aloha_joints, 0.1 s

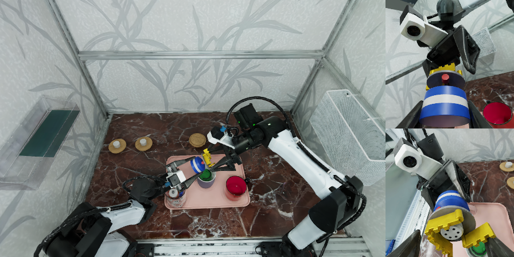R joints 30 94 94 -65 -55 -51, 241 -11 291, -20 83 -51, 98 13 -17, 75. L joints -33 74 16 79 30 18, 227 44 271, 37 -88 29, -75 -47 -46, 54. Camera -116 57 889, 64 -1 -77, -1 -100 0
[-0.584, 1.294, 0.284, 1.371, 0.526, 0.316, 0.56, 0.517, 1.640, 1.643, -1.138, -0.964, -0.883, 0.79]

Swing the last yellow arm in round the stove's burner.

[-0.577, 1.298, 0.290, 1.359, 0.543, 0.307, 0.14, 0.521, 1.619, 1.623, -1.115, -0.985, -1.129, 0.79]
